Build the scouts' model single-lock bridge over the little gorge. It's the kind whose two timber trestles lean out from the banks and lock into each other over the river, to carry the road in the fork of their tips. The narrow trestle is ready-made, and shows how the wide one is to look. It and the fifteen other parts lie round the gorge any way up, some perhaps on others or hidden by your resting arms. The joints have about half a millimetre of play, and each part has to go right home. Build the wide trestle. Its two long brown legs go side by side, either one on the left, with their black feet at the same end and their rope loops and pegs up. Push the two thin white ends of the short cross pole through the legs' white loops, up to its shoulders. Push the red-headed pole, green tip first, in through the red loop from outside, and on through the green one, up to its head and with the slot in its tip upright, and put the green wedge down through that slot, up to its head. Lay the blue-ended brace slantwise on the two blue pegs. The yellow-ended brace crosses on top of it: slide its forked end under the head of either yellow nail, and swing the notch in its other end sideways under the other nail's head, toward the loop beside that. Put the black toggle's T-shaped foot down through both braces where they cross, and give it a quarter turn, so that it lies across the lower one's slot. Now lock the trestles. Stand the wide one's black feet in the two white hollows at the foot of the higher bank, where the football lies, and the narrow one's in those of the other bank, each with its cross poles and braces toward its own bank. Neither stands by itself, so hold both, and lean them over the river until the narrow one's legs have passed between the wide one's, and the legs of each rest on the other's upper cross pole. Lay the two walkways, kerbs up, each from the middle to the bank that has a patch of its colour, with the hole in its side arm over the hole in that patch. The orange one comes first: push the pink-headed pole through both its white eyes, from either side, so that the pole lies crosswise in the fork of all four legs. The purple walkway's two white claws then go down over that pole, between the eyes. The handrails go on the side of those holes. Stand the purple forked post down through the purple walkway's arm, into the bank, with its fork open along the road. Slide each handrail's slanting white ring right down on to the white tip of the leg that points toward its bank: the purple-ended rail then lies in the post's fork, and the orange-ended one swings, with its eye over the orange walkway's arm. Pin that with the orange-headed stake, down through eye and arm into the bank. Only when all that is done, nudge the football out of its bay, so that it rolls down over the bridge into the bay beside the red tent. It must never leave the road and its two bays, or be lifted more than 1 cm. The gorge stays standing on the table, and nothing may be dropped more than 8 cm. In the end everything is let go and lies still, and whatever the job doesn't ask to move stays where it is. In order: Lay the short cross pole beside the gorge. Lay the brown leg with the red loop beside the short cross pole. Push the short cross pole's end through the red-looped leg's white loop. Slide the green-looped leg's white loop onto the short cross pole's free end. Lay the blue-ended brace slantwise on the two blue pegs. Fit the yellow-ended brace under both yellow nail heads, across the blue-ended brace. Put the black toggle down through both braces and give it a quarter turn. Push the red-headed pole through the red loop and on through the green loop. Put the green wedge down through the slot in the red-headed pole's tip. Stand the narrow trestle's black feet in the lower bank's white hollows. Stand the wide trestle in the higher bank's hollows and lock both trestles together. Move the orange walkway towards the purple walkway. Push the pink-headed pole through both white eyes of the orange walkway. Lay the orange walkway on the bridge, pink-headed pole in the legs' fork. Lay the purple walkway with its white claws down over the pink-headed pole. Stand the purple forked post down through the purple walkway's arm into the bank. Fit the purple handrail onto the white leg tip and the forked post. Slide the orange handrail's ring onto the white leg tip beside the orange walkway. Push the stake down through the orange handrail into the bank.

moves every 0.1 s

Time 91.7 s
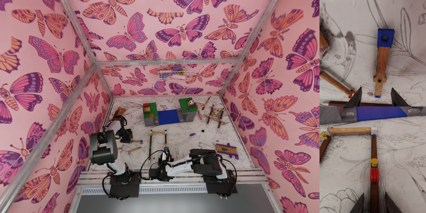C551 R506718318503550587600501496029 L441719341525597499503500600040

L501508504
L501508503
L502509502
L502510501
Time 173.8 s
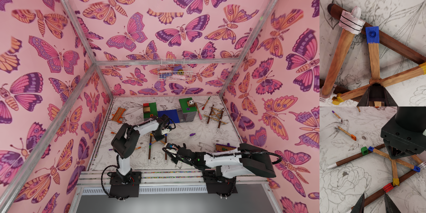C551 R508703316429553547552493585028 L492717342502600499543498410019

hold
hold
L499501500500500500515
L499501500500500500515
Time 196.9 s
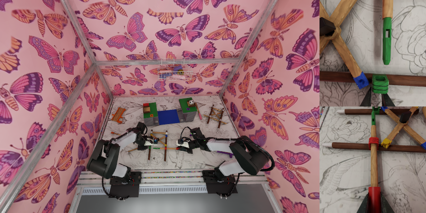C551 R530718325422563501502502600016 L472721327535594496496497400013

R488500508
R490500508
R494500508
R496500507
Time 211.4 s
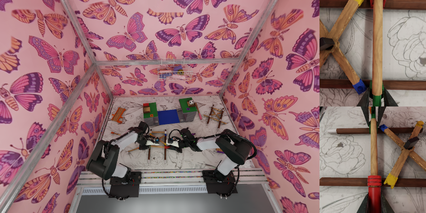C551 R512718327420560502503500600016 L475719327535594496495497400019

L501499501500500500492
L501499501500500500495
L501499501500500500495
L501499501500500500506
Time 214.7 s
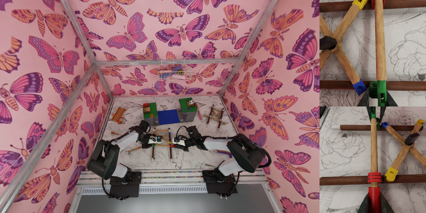C551 R522714328421561503502498600016 L483715329547588496493499400019

R518512495498501487490 L474512494499498513500
R519514494498501486490 L474512494499498514500
R520516494497502485490 L473512494499498514500
R520518494497502486490 L473512495499498514500
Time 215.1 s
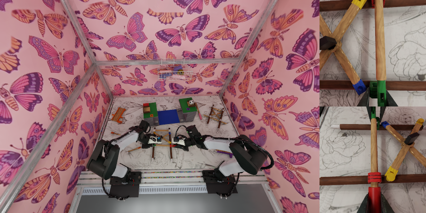C551 R523713328423564503502498600016 L483715329547588496493499400019

R519518494497501488490 L473512495499498514500
R519518494497501489490 L473512495499498514500
R517516495498501490490 L474512496499498513500
R512510498499501494490 L485507498500499507500
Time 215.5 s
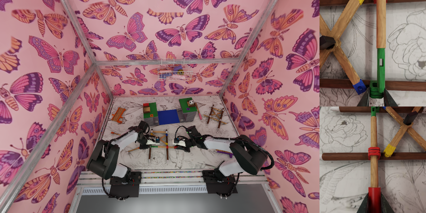C551 R527717326430571501503501600016 L476718327536593495495497400019

R507505500500501497490 L495504499
R499498502 L502501500
R498497503 L503500500
R497497503 L503500500
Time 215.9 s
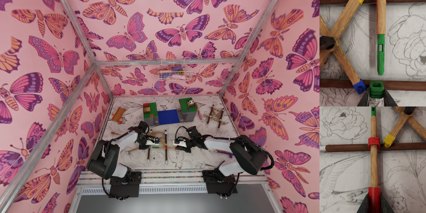C551 R528718326431572501503501600016 L475719327534594495494497400018

R498497502 L503499500
R498498502 L503499500
R498498502 L503499500
R498498501 L503499500
R498498501 L503499500
R498498501 L503499500
R498498501 L503499500
R496499502 L502499500
R495500503500500499490 L502499500
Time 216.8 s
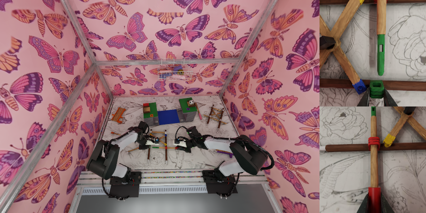C551 R528718326431572501503501600016 L475719327534594495495497400018

R493500504 L502499500
R493499506 L502499500
R492498507
R492497508501501498490
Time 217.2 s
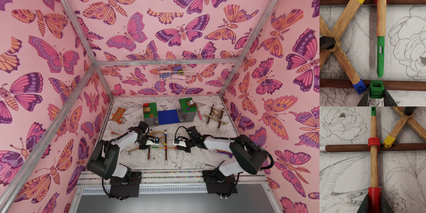C551 R528718326431573501503501600016 L475719327535594496495497400018

R492497507
R493498506
R494498506
R495498506
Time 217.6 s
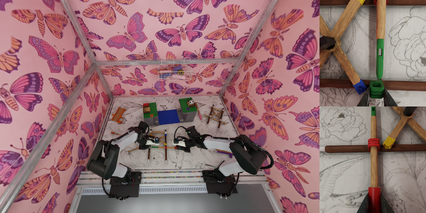C551 R527718326432573502503501600016 L475719327535594496496497400018

R495498506
R495498506
R496499505
R497499504
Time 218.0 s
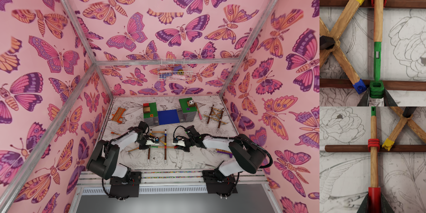C551 R526718327433574502503501600016 L475719327535594496496497400018

R498499503
R499499503
R499499503
R499499502
R499499502
R499499502
R499499502
R499499502
R499499502
R499499502
R500499502
R498500502
R496501502
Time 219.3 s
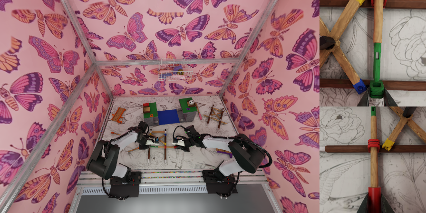C551 R526718327433574502503501600016 L475719327535594496496497400018

R495500502
R494500501
R495500501
R495500501
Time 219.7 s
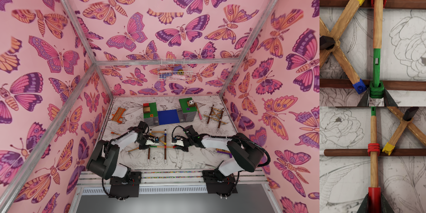C551 R524718327432574502503501600016 L475719328535594496496497400018

R496499501
R496499501
R497499501
R498499501
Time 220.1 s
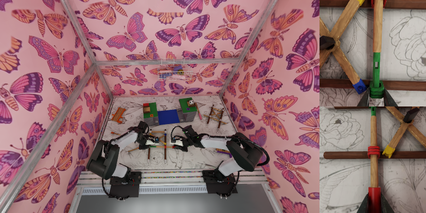C551 R523718327433574502504501600016 L475719328535594496496497400018

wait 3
R496499501
R493500501
R490500501
R489500501
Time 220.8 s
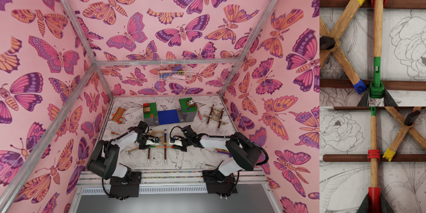C551 R521718328433574502503500600016 L475719328535594496496497400019

R488500501
R489500501
R490500501
R490500501499500500490
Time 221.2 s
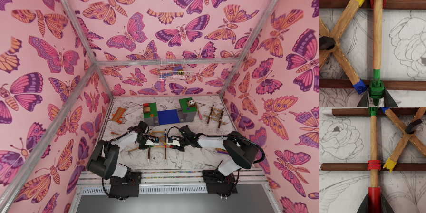C551 R517718328433574502503500600016 L475719328535593496496497400019

R490500501
R491500501
R494500500
R495500500
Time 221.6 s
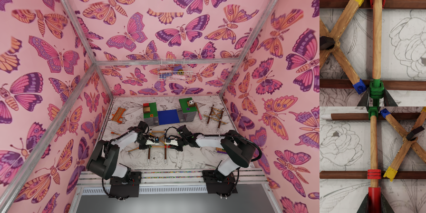C551 R514718328433574501502500600016 L475719328536593496496497400019

R494500501
R494500501
R494500501
R493500501
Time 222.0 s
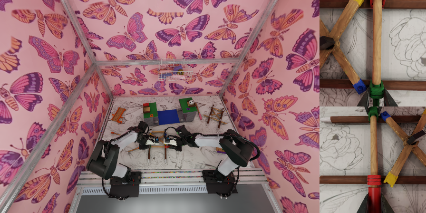C551 R512718328433574501502501600016 L475719328536593496496497400019

R494500501
R496500501
R498500501
hold
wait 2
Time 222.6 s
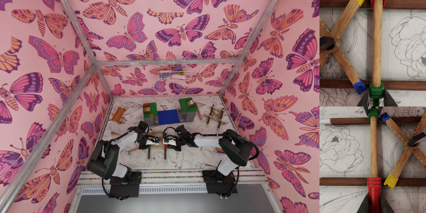C551 R511718328433574501503501600016 L475719328535594496496497400019

hold
hold
hold
R499500501501500501520 L500500499500500500514
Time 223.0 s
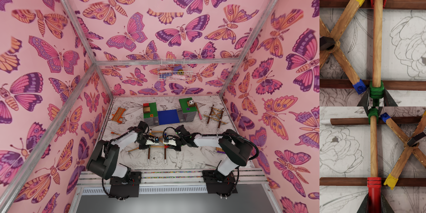C551 R511718328433574501503501600017 L475719328535594496496497400021

R499500501501500501520 L500500499500500500508
R500500500501499500517
R501499496 L498501505
R501499494498497500500 L497501505
